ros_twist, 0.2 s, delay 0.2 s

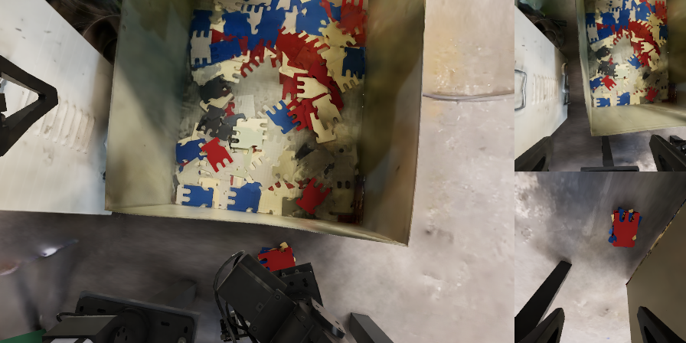R 87 -44 279, -5 -6 -100, 91 40 -7, 72. L 278 258 591, 45 -3 -89, 0 -100 3, 92. Camera 207 4 803, 16 11 -98, 16 -98 -8

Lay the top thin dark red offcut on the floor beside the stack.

right_twist: {linear: {x: 0.026, y: 0.037, z: -0.205}, angular: {x: 0.00, y: -0.01, z: -0.01}}
right_gripper: {position: 0.071}
left_twist: {linear: {x: 0.000, y: 0.000, z: 0.000}, angular: {x: 0.00, y: 0.00, z: 0.00}}
left_gripper: {position: 0.092}
